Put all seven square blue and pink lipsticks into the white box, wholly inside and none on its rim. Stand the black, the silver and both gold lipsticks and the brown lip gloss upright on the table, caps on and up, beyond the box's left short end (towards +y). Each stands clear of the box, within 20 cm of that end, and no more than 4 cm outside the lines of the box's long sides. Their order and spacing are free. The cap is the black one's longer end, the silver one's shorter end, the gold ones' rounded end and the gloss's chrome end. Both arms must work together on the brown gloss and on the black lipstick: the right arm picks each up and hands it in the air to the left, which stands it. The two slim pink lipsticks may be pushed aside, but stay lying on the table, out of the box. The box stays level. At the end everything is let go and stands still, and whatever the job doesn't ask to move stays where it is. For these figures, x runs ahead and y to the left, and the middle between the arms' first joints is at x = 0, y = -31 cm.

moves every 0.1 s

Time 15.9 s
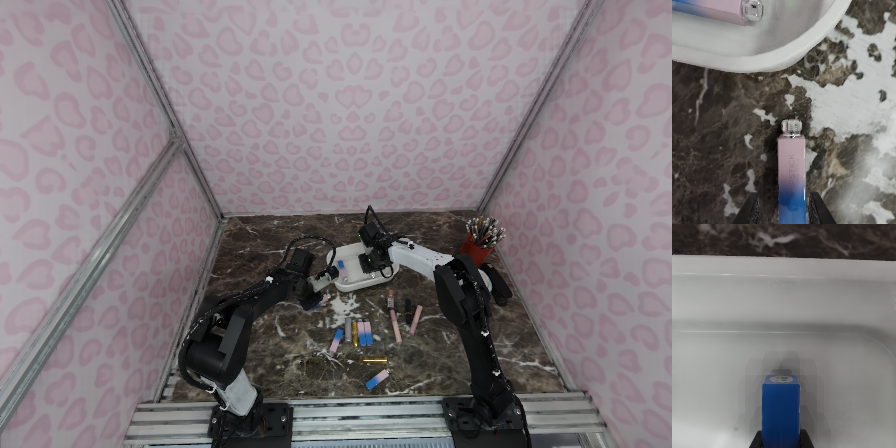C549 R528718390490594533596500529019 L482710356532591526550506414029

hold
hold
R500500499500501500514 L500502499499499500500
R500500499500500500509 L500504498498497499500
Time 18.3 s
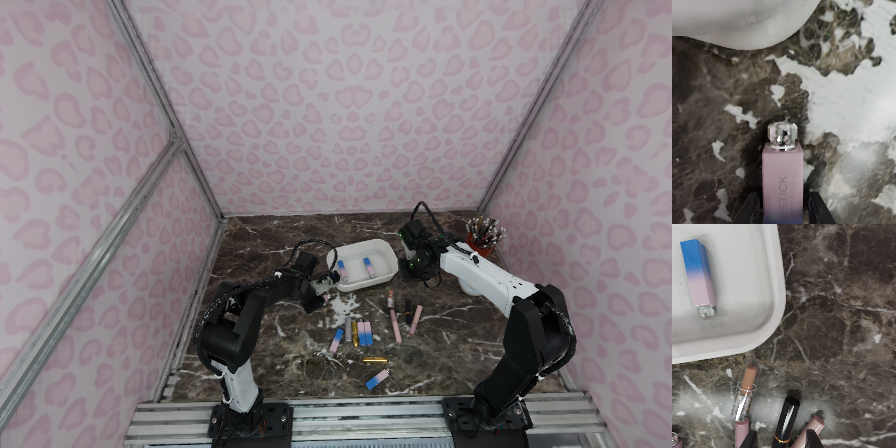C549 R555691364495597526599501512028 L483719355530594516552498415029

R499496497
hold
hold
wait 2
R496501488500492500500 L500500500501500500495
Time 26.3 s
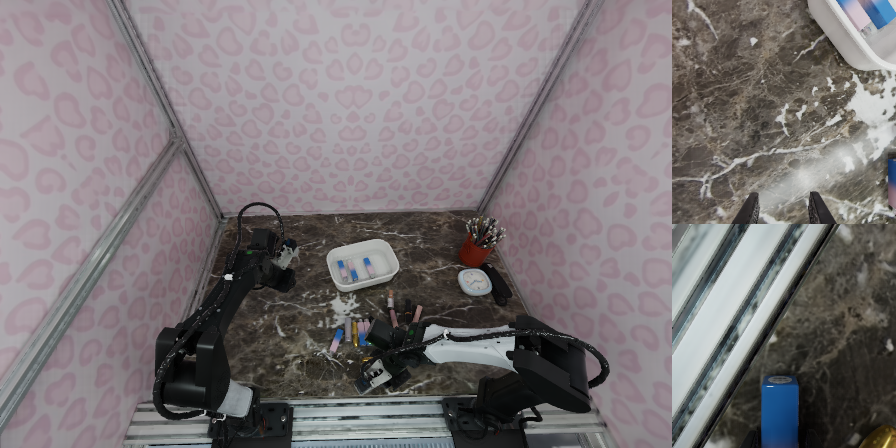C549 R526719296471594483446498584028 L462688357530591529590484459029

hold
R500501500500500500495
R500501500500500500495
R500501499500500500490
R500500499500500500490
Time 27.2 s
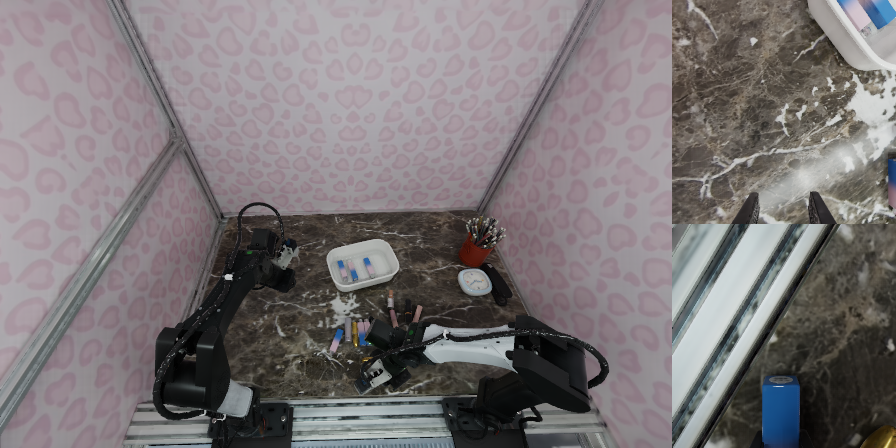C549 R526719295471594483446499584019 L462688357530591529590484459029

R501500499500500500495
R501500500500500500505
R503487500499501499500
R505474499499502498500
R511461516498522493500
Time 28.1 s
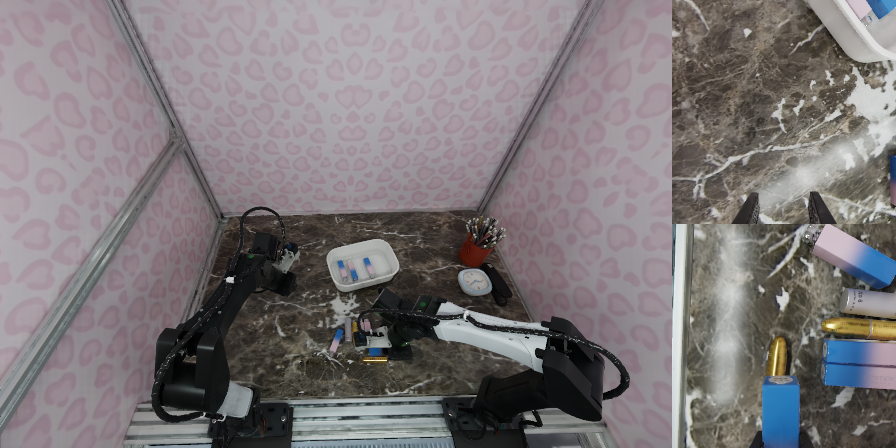C549 R530703314473596497497502600019 L464691354530591528588484456029

R512472577500560497500 L559494484524527492500
R509480582500555498500 L571492479528532488500
R508485585501551500500 L574493475528533487500
R508490585502547500500 L574495471526532486500
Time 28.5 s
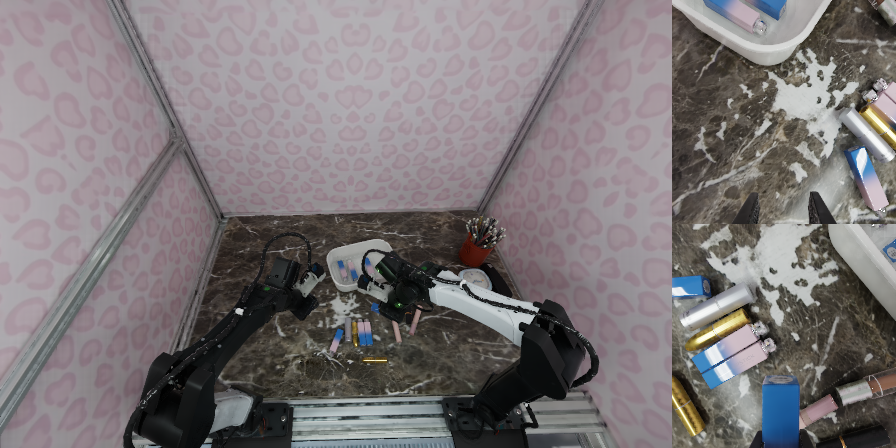C549 R533697341477597512550501587019 L483695342547582532569489429029

R509492584502545501500 L575494469525532485500
R509494584502543501500 L576491468525532483500
R510496583502542501500 L576490465525532481500
R509497585504540502500 L573495460521532482500
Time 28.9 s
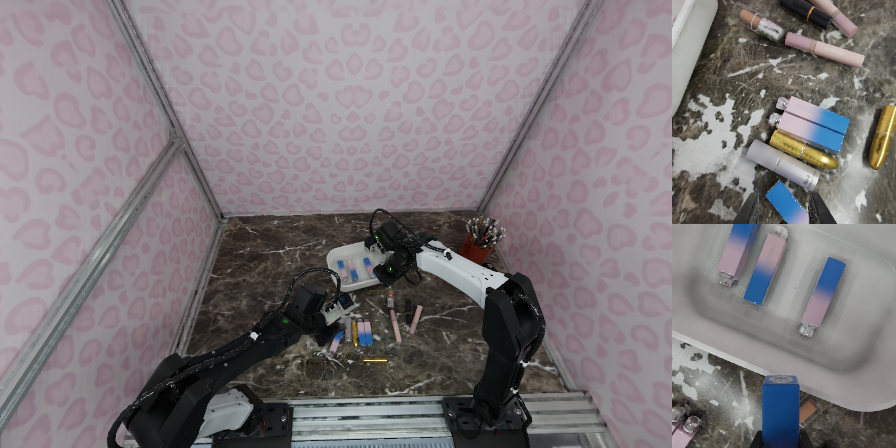C549 R535696368483596522581501558019 L505699327566570526539497408029

R507497585505539503500 L569501455516532484500
R503511575506531503500 L559512456511529488500
R501526564507523503500 L550519456507526491500
R502545535503514501500 L535518472506518492500
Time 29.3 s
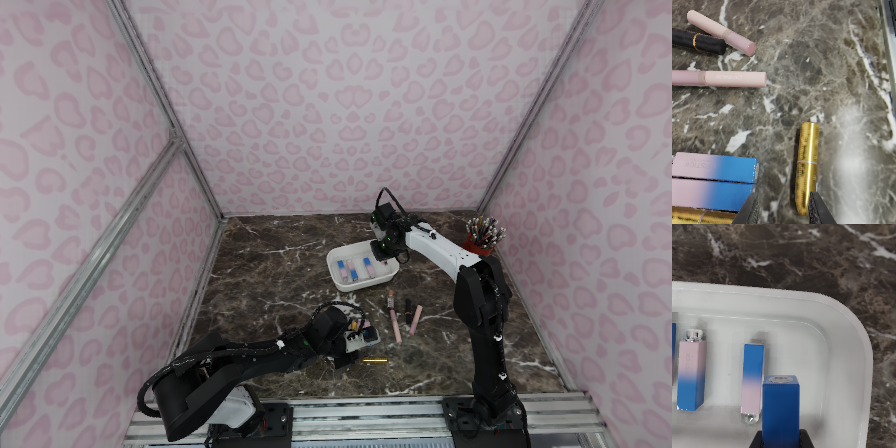C549 R536701391489595530595501533019 L520708311575566508511500401029

R502555517501507499500 L525515486506511491500
R498547513502504500500 L517503498506506491500
R494540516504503501500 L513495501505504492500
R493523518506502502500 L512487502505503492500
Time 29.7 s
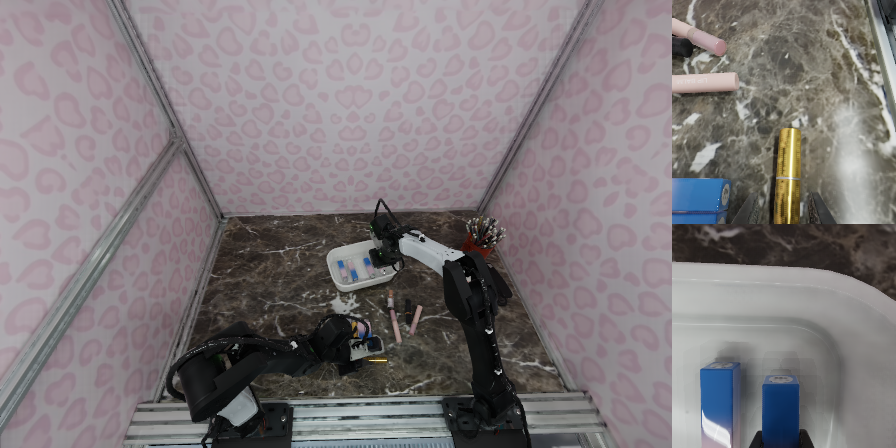C549 R537716392491596527595501530019 L523713309577563506506502400029

R495510515506502502500 L510489500504503494500
R497502511505502501500 L507492499502503496500
R497500510504502501500 L506494498502503497500
R499501508503502501500 L505495498501503497500
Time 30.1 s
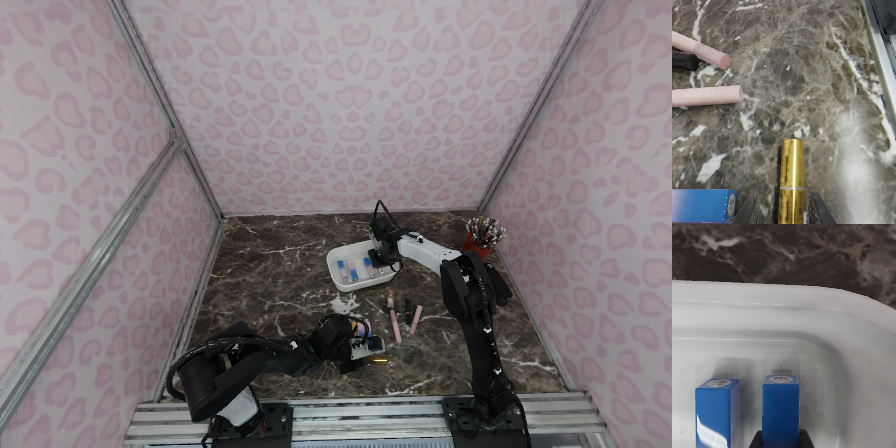C549 R536718394490595530596501530019 L525711310579561506505504400029

R499501507503502500500 L504496499501502498500
R499502506503502500500 L503498499
R500502504 L502499499
R500503502
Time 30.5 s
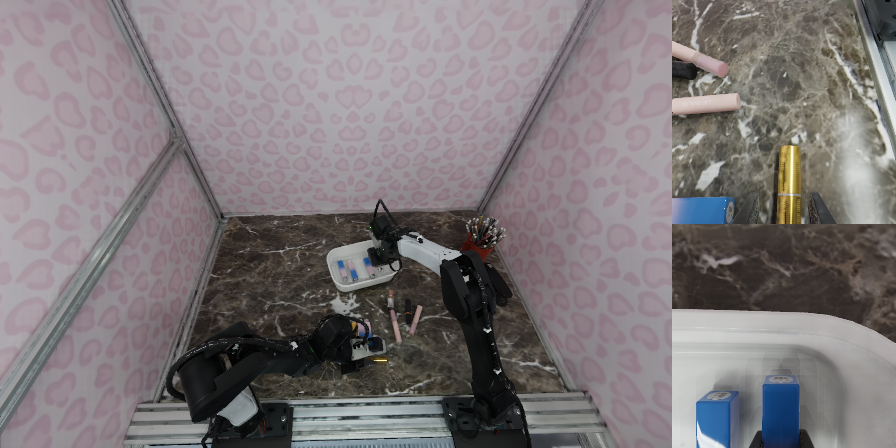C549 R536717396490594533596501528019 L525710309580559505503505400029

R500503499
R500503498
R500502498
R500501498
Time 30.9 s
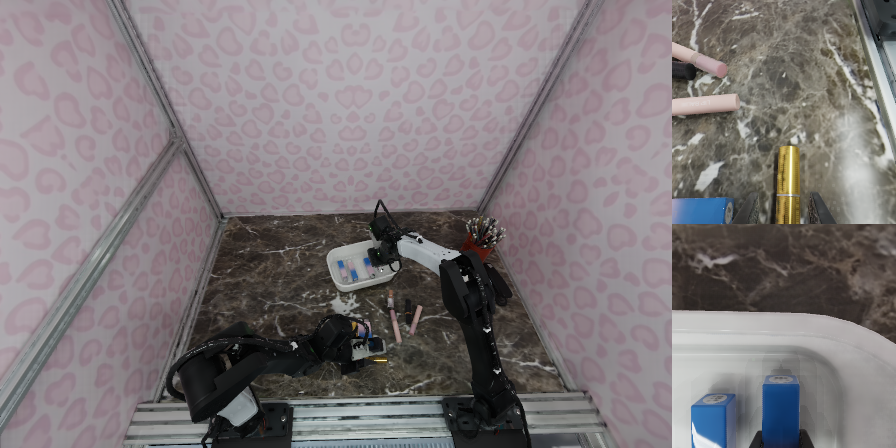C549 R536718396490594533596501527019 L525710309580559505503505400029

hold
hold
hold
hold
hold
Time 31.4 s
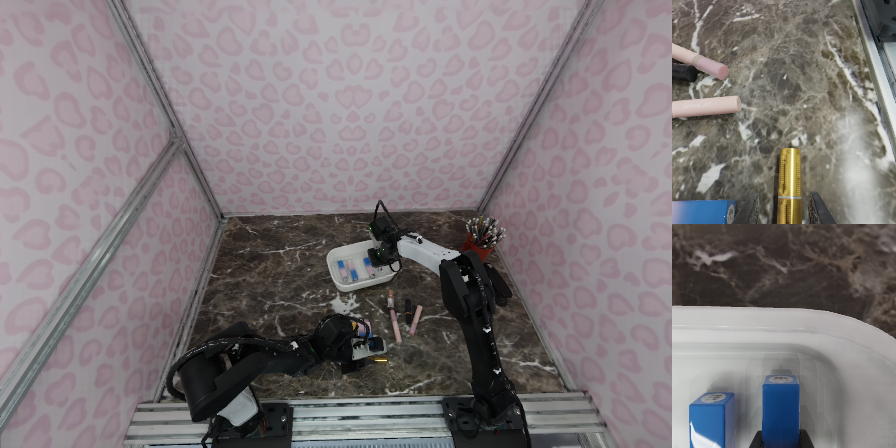C549 R536718396490594533596500527019 L526710309581559506503505400029

R499499500500499500514 L499508499499500502500
R499499500500499500509 L499514499498500504500
R500490499499500500505 L499518498497501505500
R500480498 L500516499498501504500
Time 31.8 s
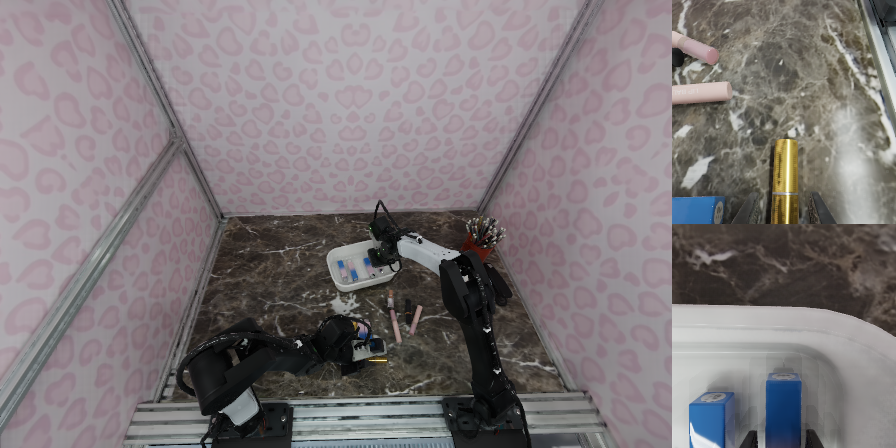C549 R536718395491594532596500527029 L525715309578563503503502400029

R501469497498500500500 L500513500498500503500
R500459497 L500511500499500503500
R501450491498503501500 L500508500
R503444483497506502500 L501505501500500501500
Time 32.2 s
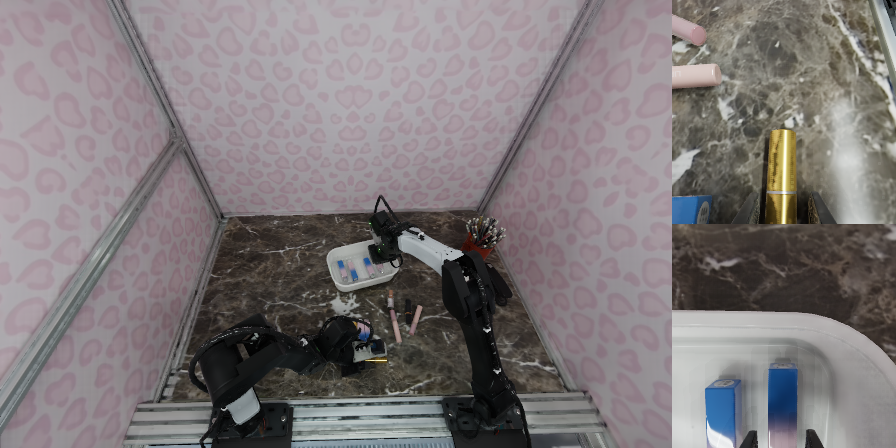C549 R537712395492595529596500526029 L525718308576565502502500400029

R505447476496509502500 L501503501
R505451472496511502500
R504462478498509502500
R502472486499506502500
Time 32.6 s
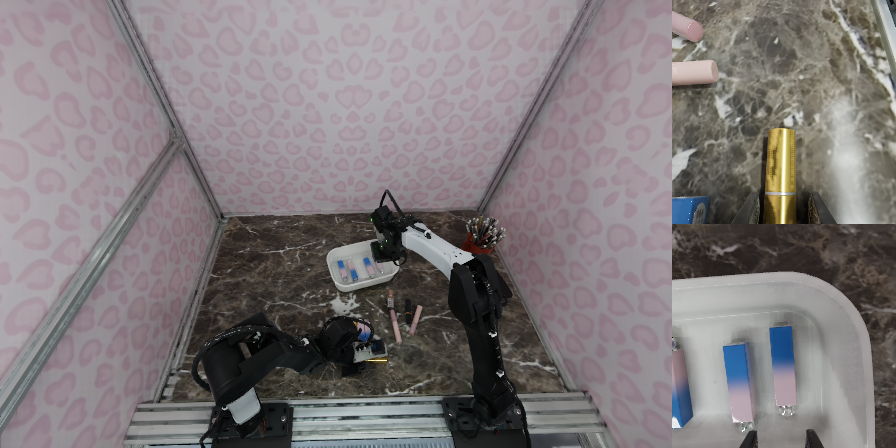C549 R538703389493597525598502518029 L525719308575566501502499400029

R502479492500504501500
R502482495
R501481497
R500481498
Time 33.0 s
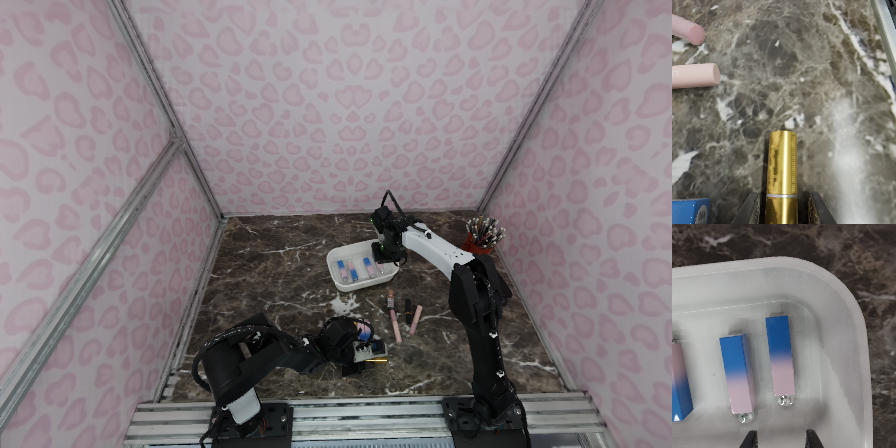C549 R538703387495597523599502516029 L526719309576565502502500400029

R500481499503500501500
R499482501503500502500
R499488502503500501500
R499496502
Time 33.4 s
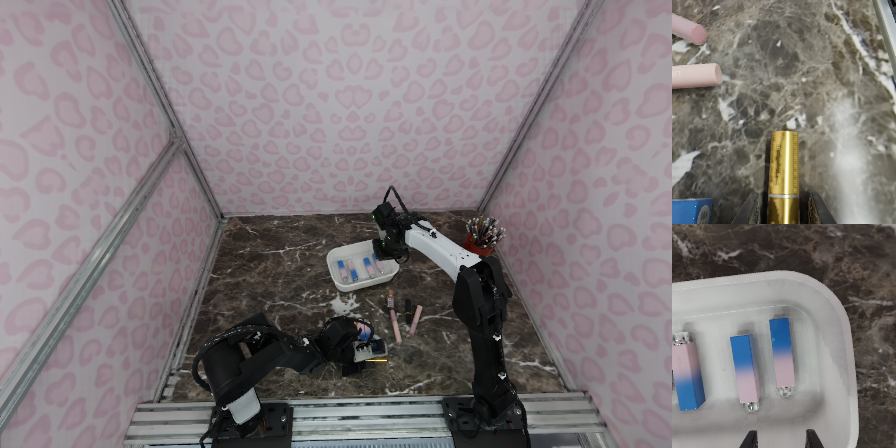C549 R538698387493596526599503515029 L526719309576565502503500400029

R500503500
R500505500
R500505500
R500505500
R500504500
R500504500
R500504500
R500504500
R500504500
R503498489498504501506 L499500500500500500495
R506493478497509502506 L499500500500500500495
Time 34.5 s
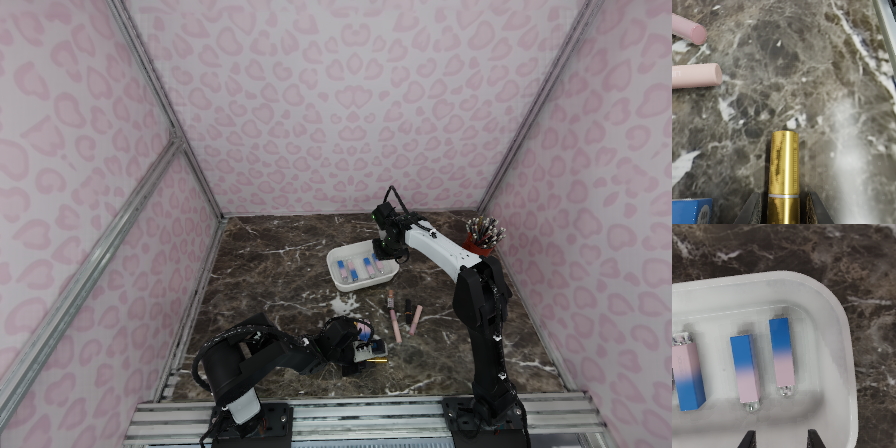C549 R539698386494596526599503514032 L526719309576565502503500400026

R508493463499518505500 L499500500500500500490
R509489454502526508500 L499500500500500500490
R512506448502523506500 L496489499497499502490
R513526449501518503500 L494478498495498503492
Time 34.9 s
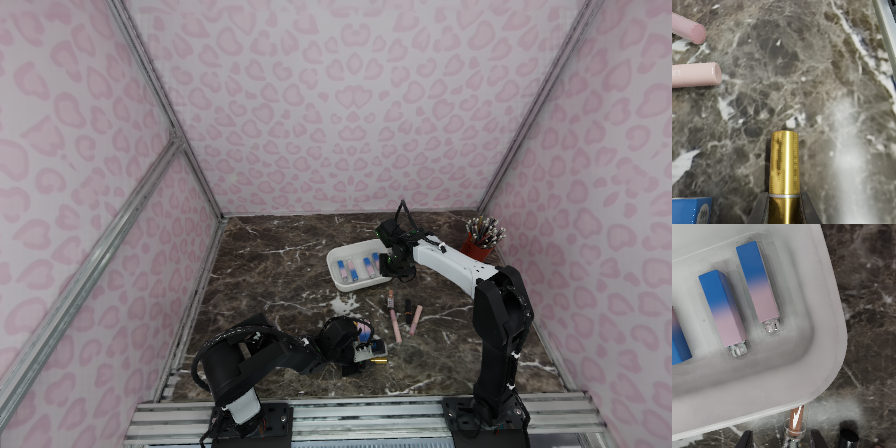C549 R543701368496597522600505495034 L525718309575566502503500400017

R509537468501512502500 L479473499476484511495
R504537487502508501500 L466472501459470517495
R498517505505505503500 L458479507448458519505
R496505510506503503500 L453488507443453519500
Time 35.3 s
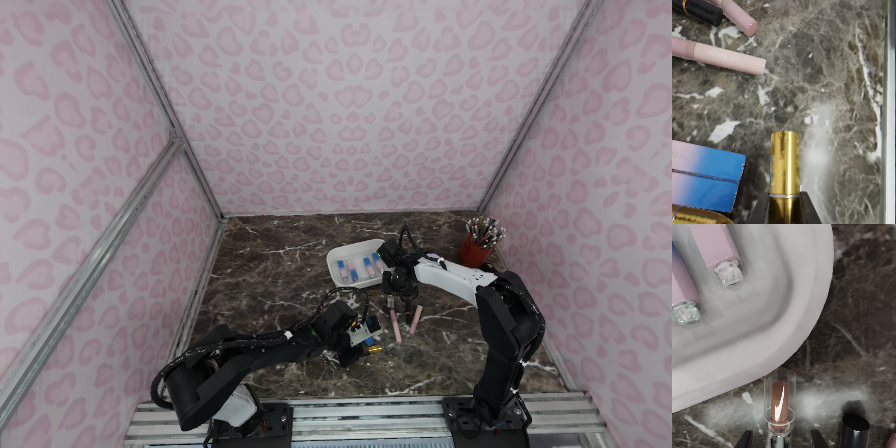C549 R545711361498598521599505488034 L519708314569572501530473408017

R498502507504502502500 L455492507443453517500
R501503503 L459487510446453515500
R502504500 L464482517450453512500
R503504499 L467483521451453511500
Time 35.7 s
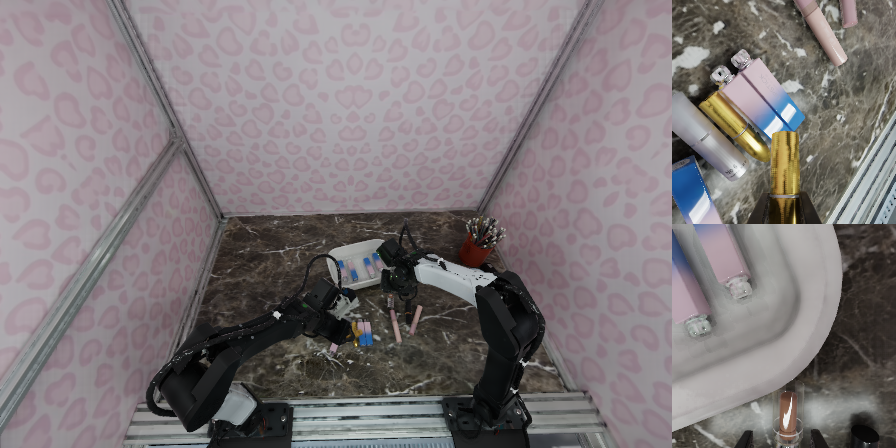C549 R544711363497597524599507487034 L508703323561579497569445453017

R503502499 L466489525451453510500
R502501500 L466492528450452510500
L466493533450452509500
L468493537450451509500
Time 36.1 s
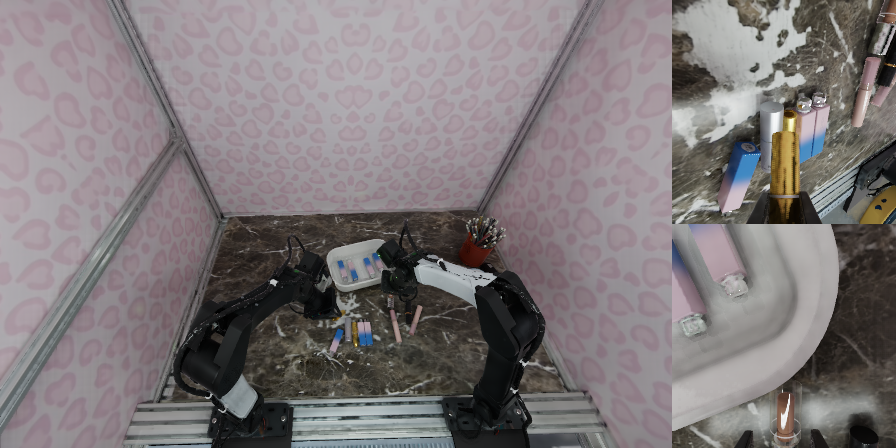C549 R545711363497597524599506487034 L498701339558581492581444514017

L468494541449451508500
L468495542448450508500
L467496542446450508500
L467496541445450507500
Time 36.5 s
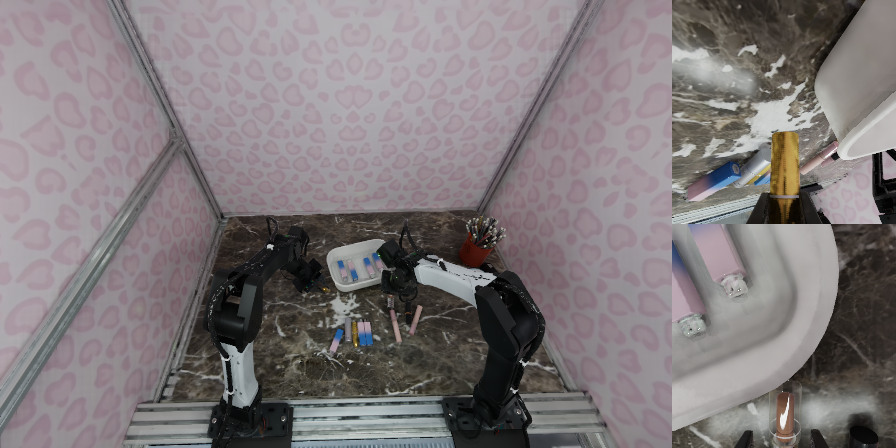C549 R545711362497597524599506487034 L487702360558580488562466570017

L469498548454455504500
L470500555463461502500
L478509541472471501500
L484518525476478500500
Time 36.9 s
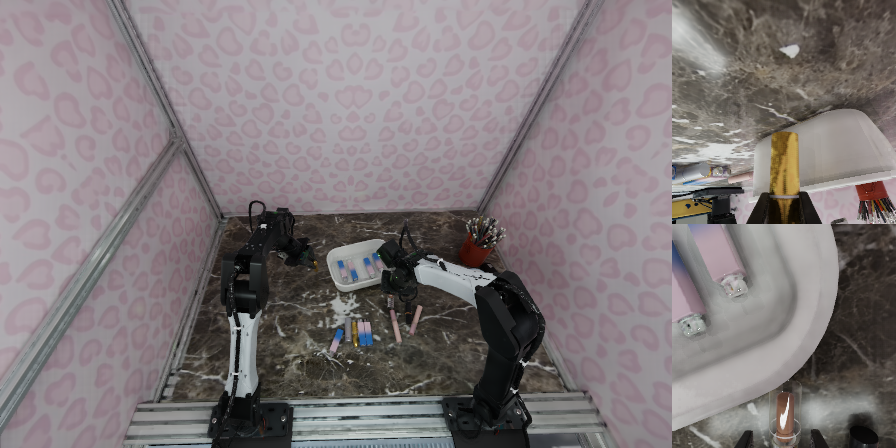C549 R545711362497597524599506487034 L478705383561578490532486594017

L493523502480486499500
L498523497485492499500
L499512494489495498500
L499504495492496498500
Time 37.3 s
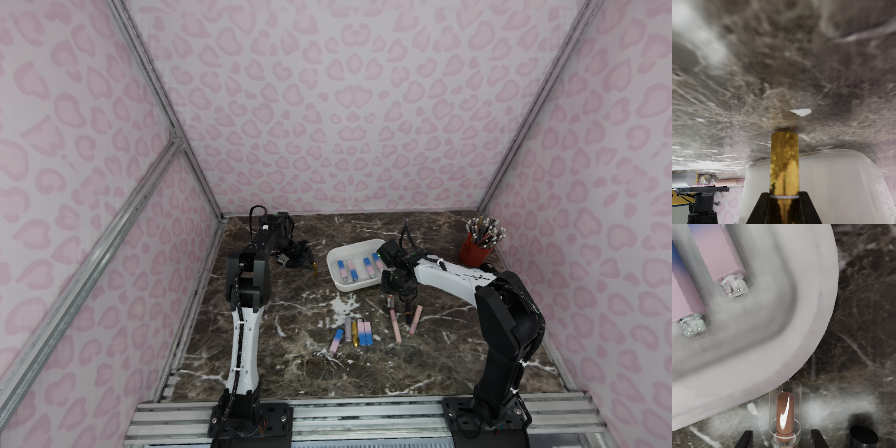C549 R545711362497597524599506487034 L477712384562577487527495596017

L499500495494496499500
L498500494493496499500
L498500494493497499500
L498500493493497499500
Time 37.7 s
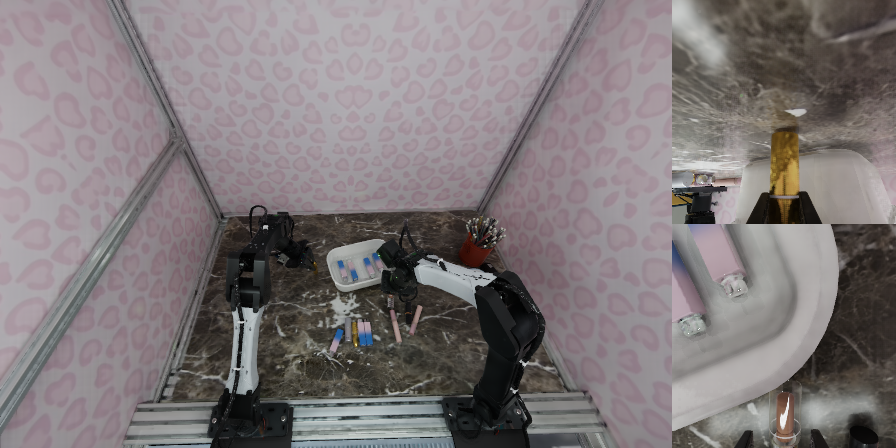C549 R545711362497597524599506487034 L478712385563577488525495597017

L498500493493497499500
L498500493494498500500
L499500495496499500500
L499500496
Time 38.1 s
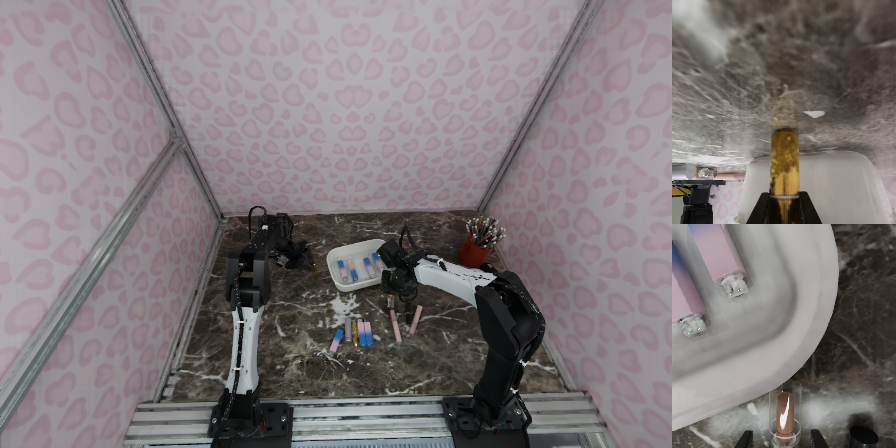C549 R545711362497597524599506487034 L477712383563576485523500597017

hold
hold
hold
hold
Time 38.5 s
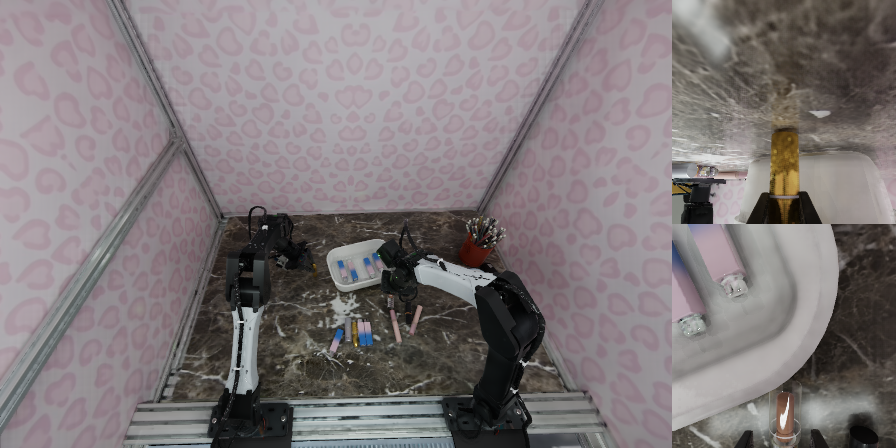C549 R545711362497597524599506487034 L477712383563576484523500597017

R500506500498500499500 L500500501500500500521
R501513500496500498500 L500500501500500500521
R501518500495500497500 L494490500500500500514
R501523500494500496500 L487480500499500500500
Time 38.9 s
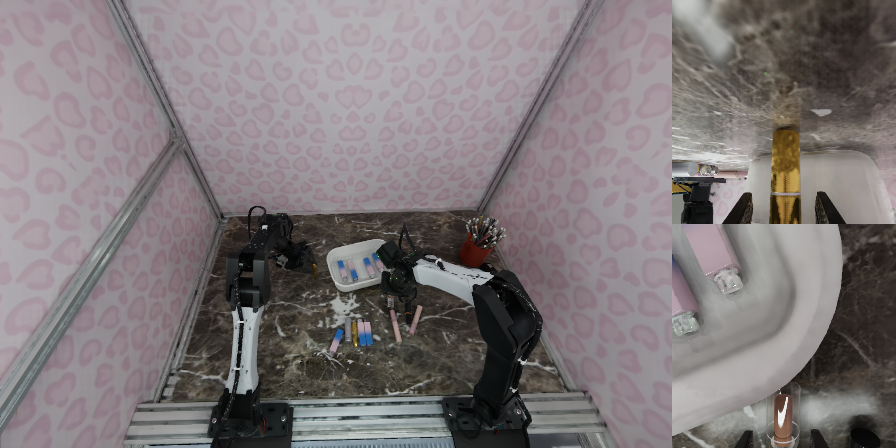C549 R545714362499598522599504487034 L477711383563576484523501597037

R500521501495500497500 L482465501500501500500
R499517503496500498500 L479456500500503501500
R498511504497500498500 L482460494511514505500
R497509505 L484467488520524509500
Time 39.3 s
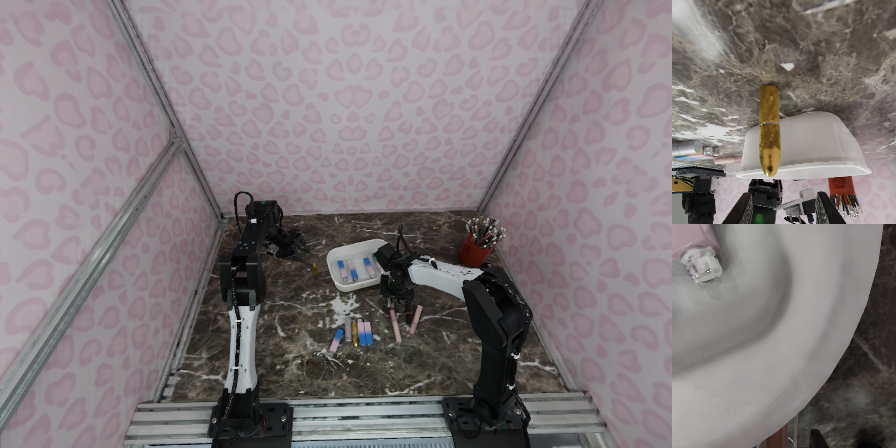C549 R545718362501598518599501487034 L470699386562577488526494596037

R497507504 L486466479529533514500
R498506503 L486451480539539517500
R498505503 L486440484547542518500
R499505503 L489440491550544520500
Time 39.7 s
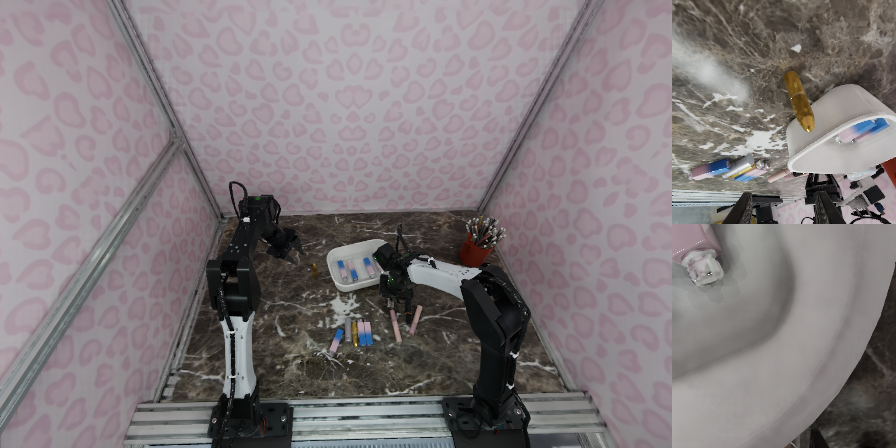C549 R545719362501598518599501486034 L466686378548587495557473578037

R499505503 L490455496550543522500
R499505503 L489470500549542524500
R499504502 L489483501547540526500
R499502501 L489486505549539527500
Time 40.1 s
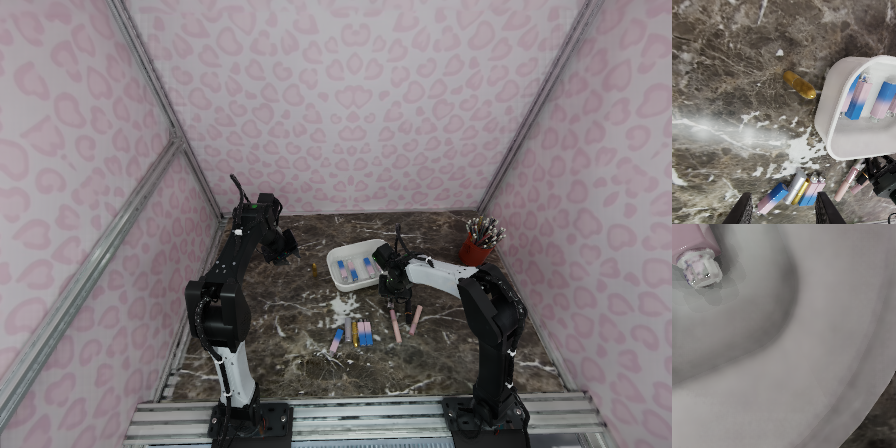C549 R545720362502599517599501486034 L464679371532594513586465537037

L490492501546537527500
L492496498544535527500
L494507487536530524500
L496516478529526521500
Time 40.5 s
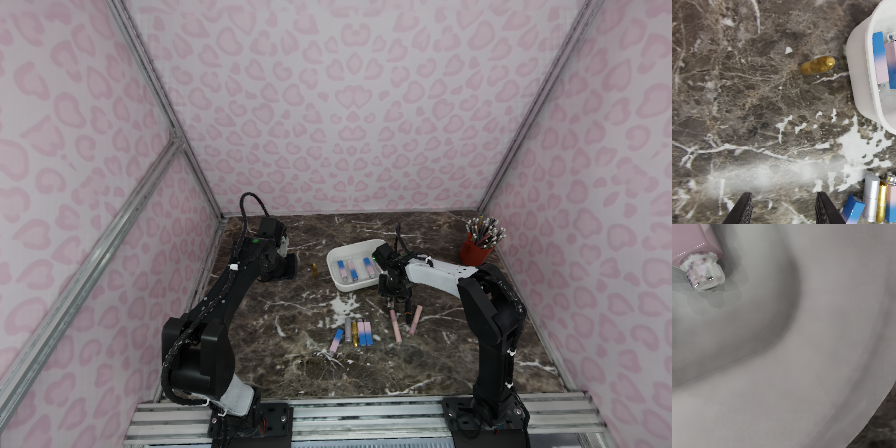C549 R545720363502599517599501486034 L462685359520593530598480498037

L496512487526521518500
L497504501526518515500
L498492517523512510500
L500486521519508507500
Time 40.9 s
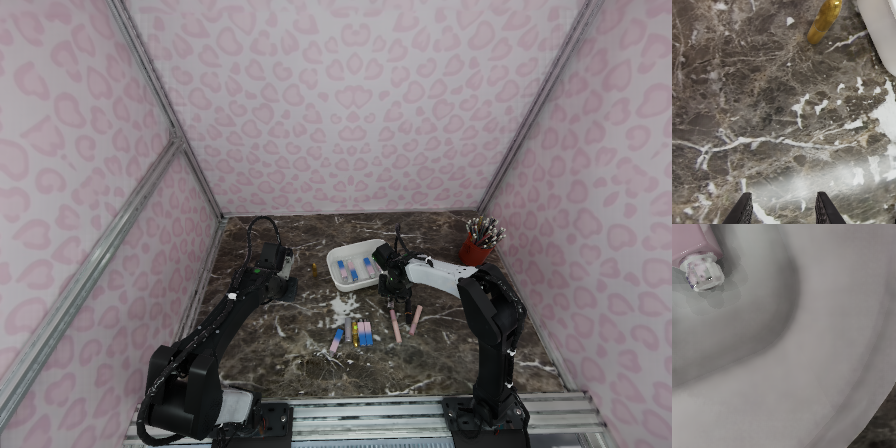C549 R545720363502599517599501486034 L461692352514592538598493481037

L502483521516505504500
L502485516513504503500
L502486514511503502500
L502487512510502502500
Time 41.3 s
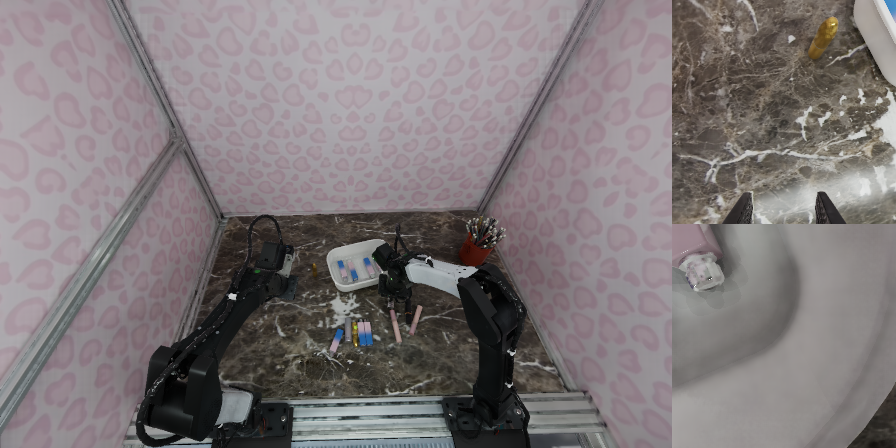C549 R545720363502599517599501486034 L461690355513590542598496479037

L502488510509502501500
L502492507507501501500
L501496505504500500500
L500499502
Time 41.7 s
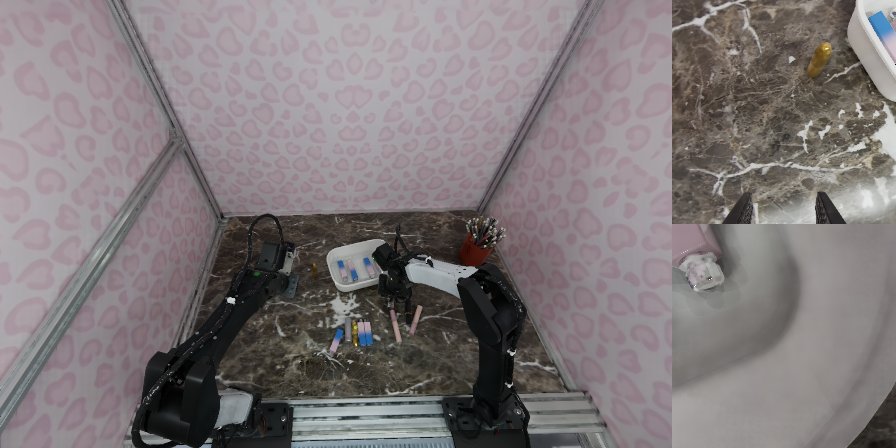C549 R545720363502599517599501486034 L461688357512586549597499477037

hold
hold
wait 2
R500500500500500500495 L508499494503505496505
R500500500500500500495 L517496488507511492505
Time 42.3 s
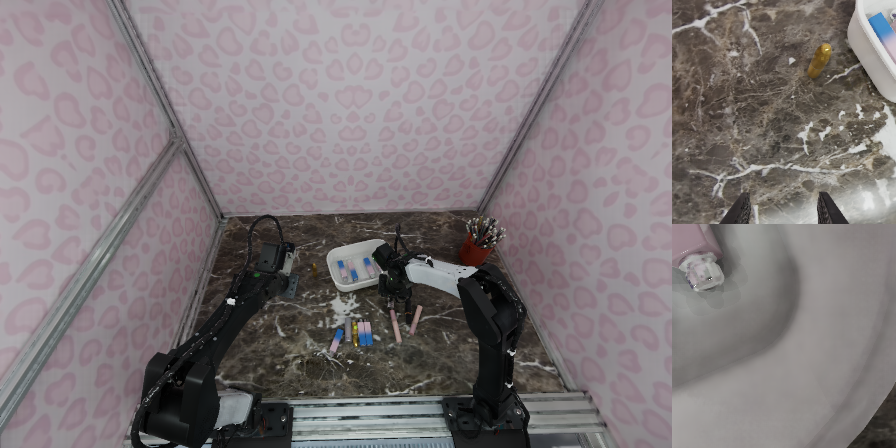C549 R545720363502599517599501486031 L461688356514586550597499476041

R500500500500500500490 L537485480519523484500
R500500500500500500490 L555471478529534476500
R500489499499500500490 L563466471534540474500
R500478497498501501490 L563462467537542475500
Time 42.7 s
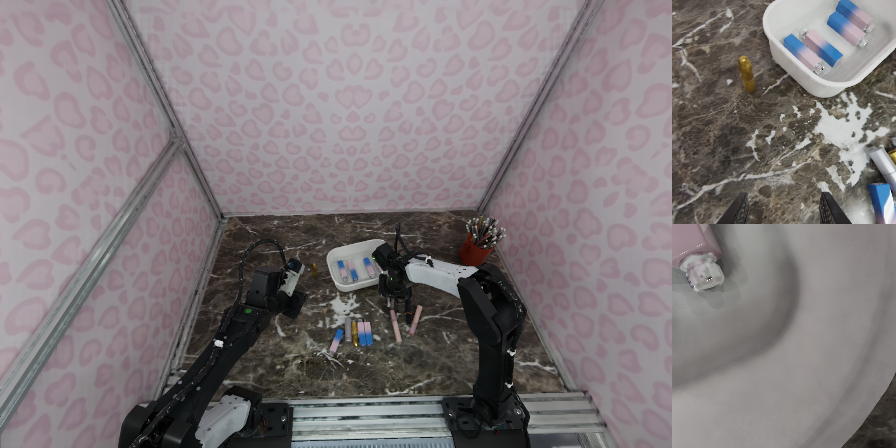C549 R545719363502599517599500486023 L473685346543568560585490449042

R487467487493510509495 L554474462532538479500
R473460475488519518495 L546485458528534483500
R455459462479531527495 L539493462522528486500
R442459453472539534505 L536497466518525489500
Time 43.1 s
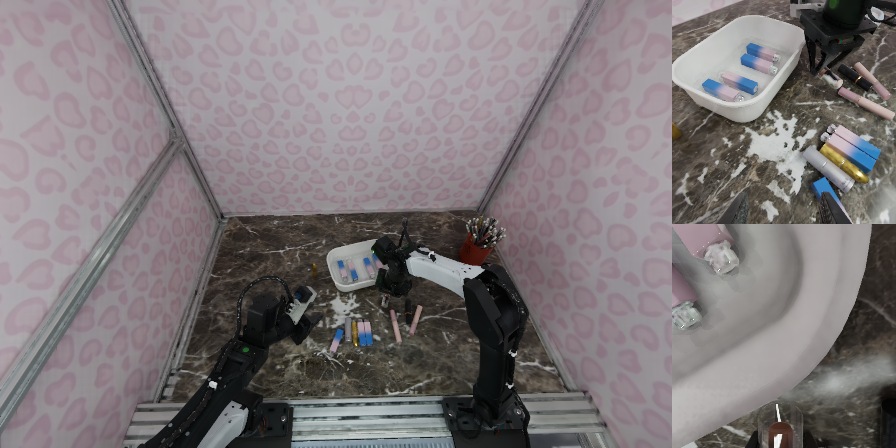C549 R538712359490599506593511466023 L485686332570546555564494423042

R435461451467540534500 L534495484514518491500
R435463450465538531500 L534494499511512493500
R439463456465532526500 L525489507509507494500
R442465460466528523500 L514490507506503496500
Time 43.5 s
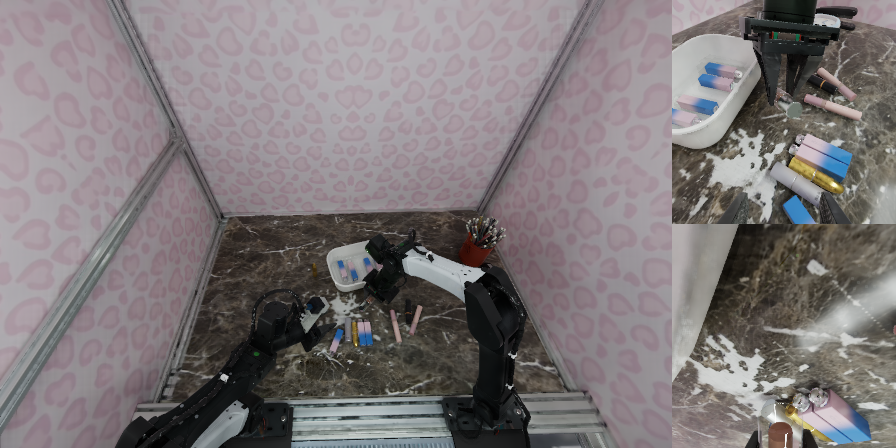C549 R521704348463592486570518431023 L494688329579539547553497415042

R450472465470521518500 L505488506506501496500
R457481468473515513500 L503487504505500496500
R465487473476511510500 L502492503503500497500
R470488477478509509500 L502495501
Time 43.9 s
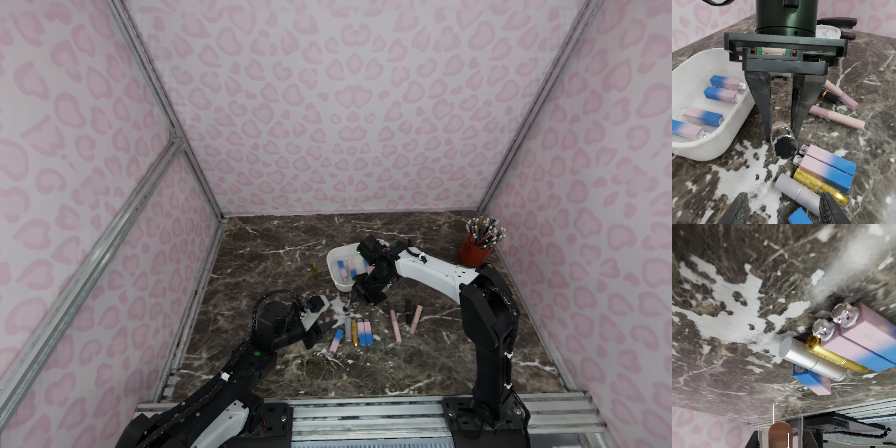C549 R510700341451583474556507417023 L495686330580535549553500415042

R480489482484506507500 L501497501
R486489487489503506500
R490490489493501505500
R491492490495500504500
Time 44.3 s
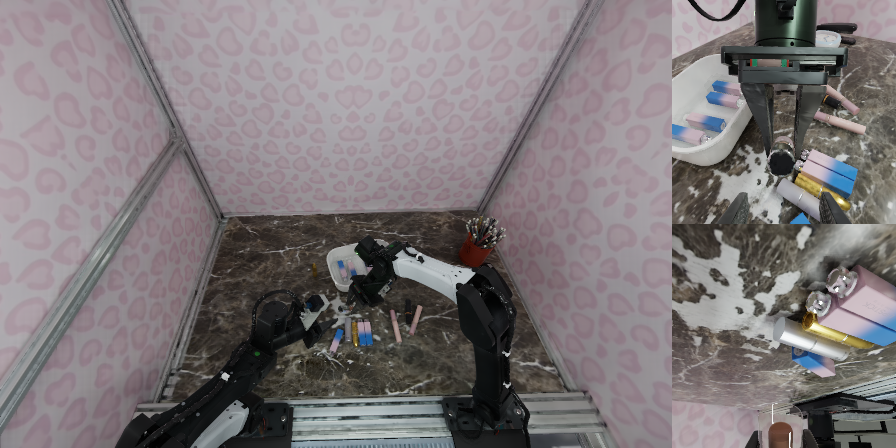C549 R508699339447579470551501414023 L495685331580534550553500415042

R493493491496499504500 L501501499
R493494491497498504500 L501502499
R494494492498498503500
R496496494
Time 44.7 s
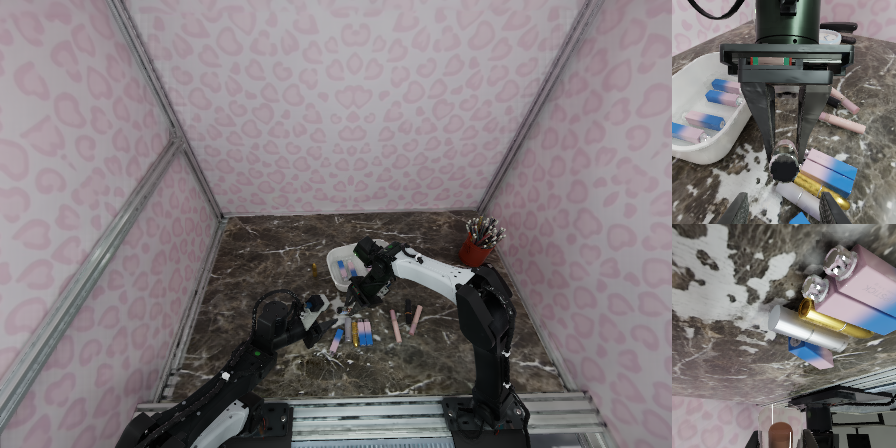C549 R506698337446577467552500415023 L495685331580534550553499415042

R498497497
R500498500
hold
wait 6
L506503503
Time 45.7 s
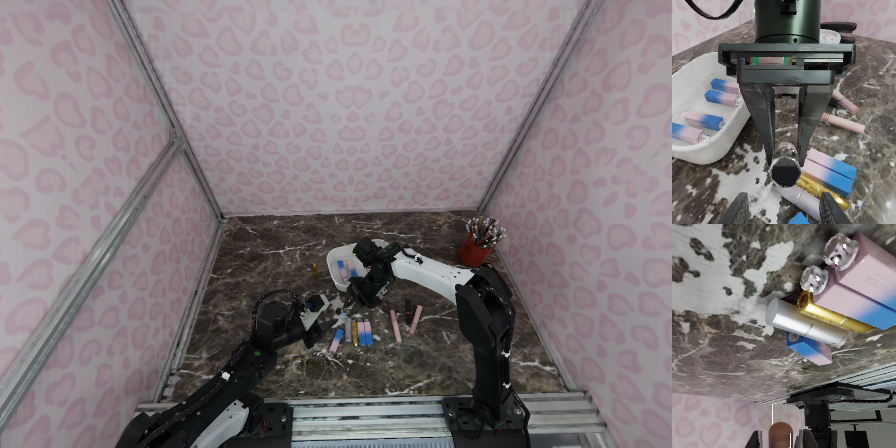C549 R506698336445577466552500415023 L495685330580534549553499415042

L512507507
L516508510
L515506513
L512499514503497499500
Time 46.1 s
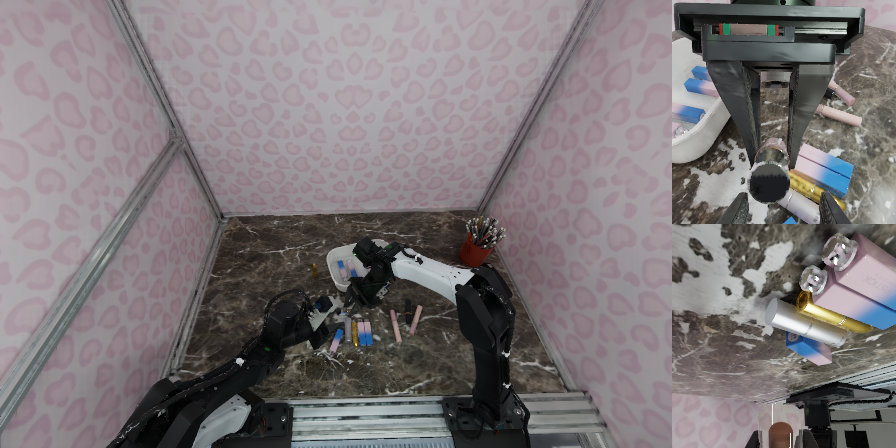C549 R506698336445577466552500415023 L500692331581538545550496414042

L511491516506497498500
L509490515505497498500
L508489515505497498500
L506487513505497497500
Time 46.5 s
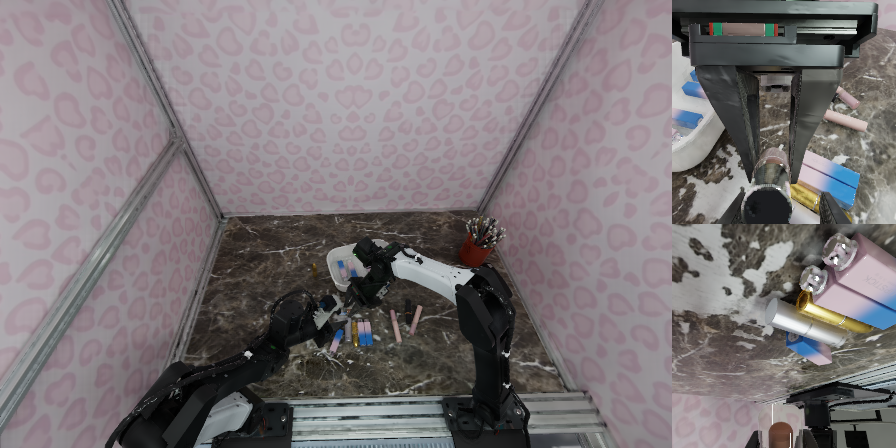C549 R506698336445577466552500415023 L502693333580537546551497414042

L504487511504497498500
L503488509504498498500
L502489508503498499500
L502490508503498499500
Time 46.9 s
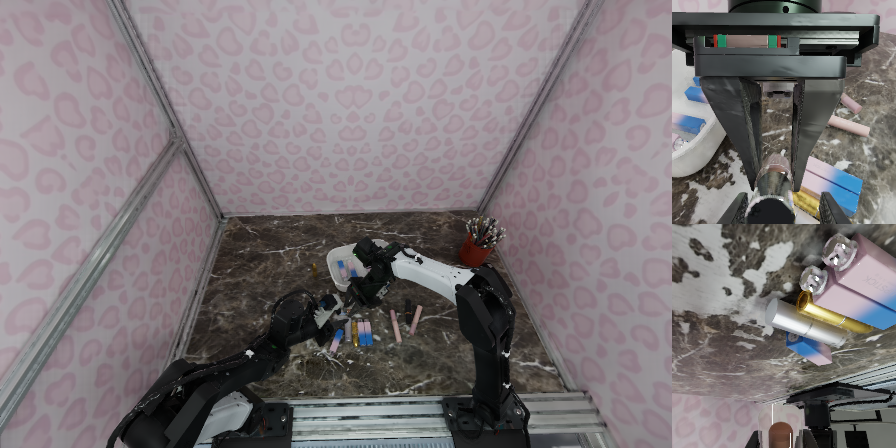C549 R506698336445577466552500415023 L503692333581536547551498414042

L502490508503498499500
L501492506
L500496504
L500499502
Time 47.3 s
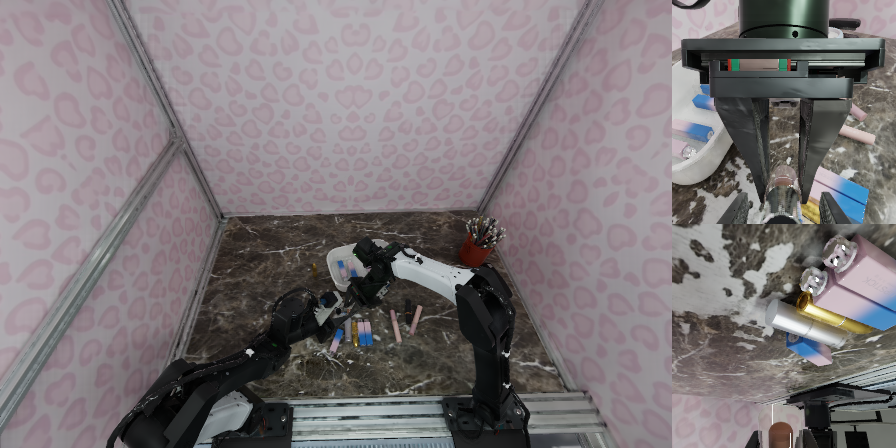C549 R506698337445577467552500415023 L503690335580534549552499415042

hold
hold
L500500500500500500495
L500500499499500500495
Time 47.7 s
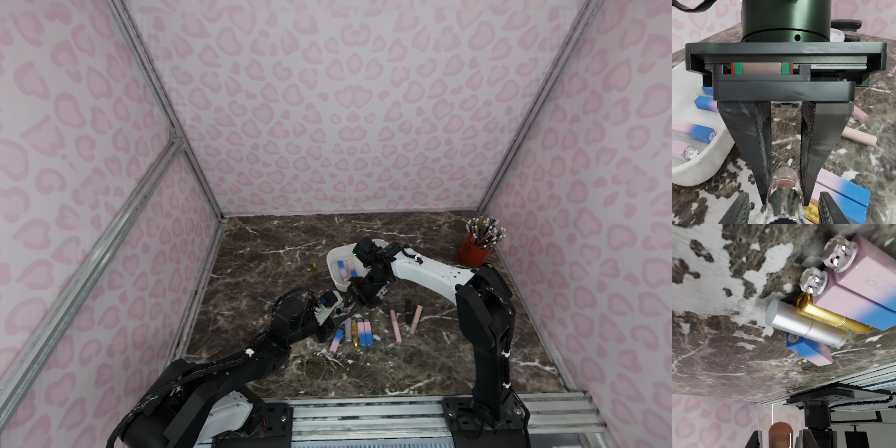C549 R506698337445577467552500415023 L503690335580534549553500415039

L500500499499500500490
L500501499499500500490
L500501499500500500490
L500501499500500500490
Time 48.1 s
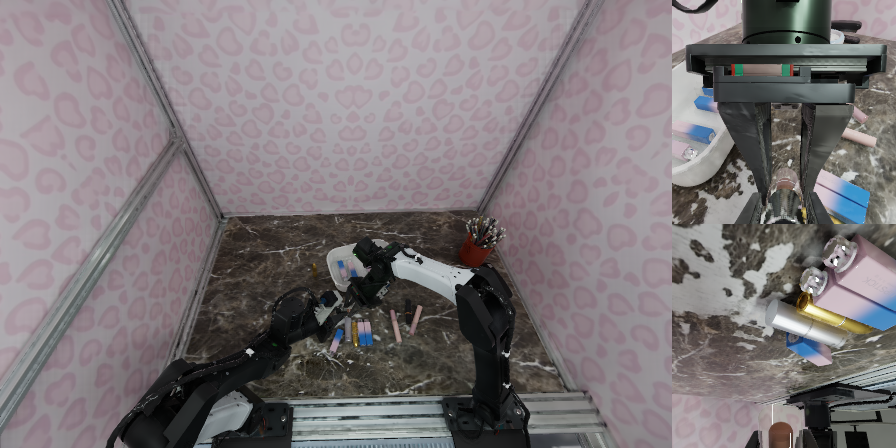C549 R506698337445577467552500415023 L503689335580534549553499415025

L500501499500500500490
L499501499500500500490
L499501499500500500490
L499501499500500500495
